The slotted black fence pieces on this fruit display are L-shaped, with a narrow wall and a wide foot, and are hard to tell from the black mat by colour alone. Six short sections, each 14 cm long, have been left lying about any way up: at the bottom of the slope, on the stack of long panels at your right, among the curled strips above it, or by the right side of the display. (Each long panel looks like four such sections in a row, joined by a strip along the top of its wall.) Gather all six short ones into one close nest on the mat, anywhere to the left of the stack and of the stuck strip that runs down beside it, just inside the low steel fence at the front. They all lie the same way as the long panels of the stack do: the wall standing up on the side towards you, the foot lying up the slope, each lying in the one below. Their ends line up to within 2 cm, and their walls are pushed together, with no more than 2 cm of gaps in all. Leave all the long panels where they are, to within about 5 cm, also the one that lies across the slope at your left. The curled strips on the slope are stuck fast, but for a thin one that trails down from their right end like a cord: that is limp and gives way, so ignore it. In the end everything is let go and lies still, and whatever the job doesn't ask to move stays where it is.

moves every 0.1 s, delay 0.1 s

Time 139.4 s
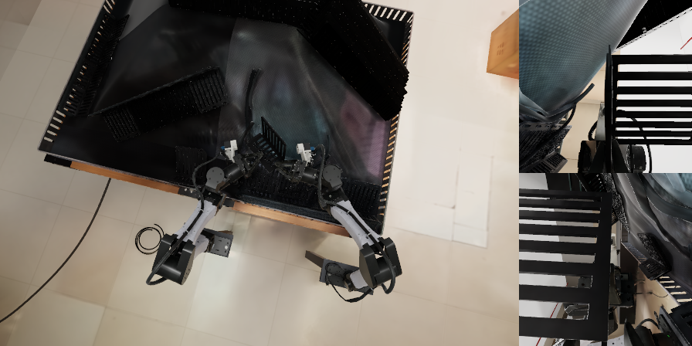C578 R514718304406505534503600493034 L504721314583501556495400508004

R530503489
R542509485 L498500499
R549510483498501496540 L482507494496497503497
R548508481498501493540 L466513489491495506497
R548503478501503487524 L449518483485492509497
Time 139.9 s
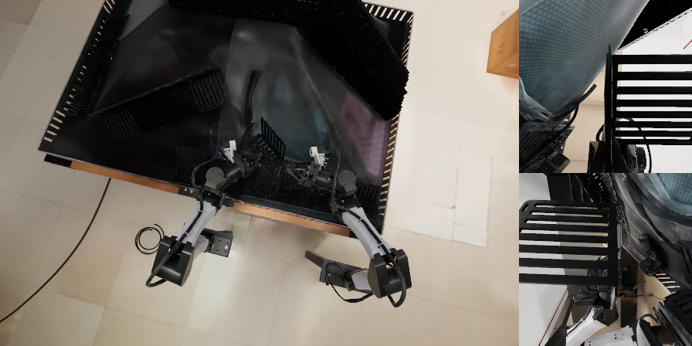C578 R529716300408508538505599489073 L500722313580506559499401513004

R550499477505505481507 L444521479483491511497
R552497477510506475500 L444522477480489513497
R553493481514506471500 L445518479481488514497
R557484486518506465500 L442510483482485516497
R563481489519506459500 L438507484482482519497
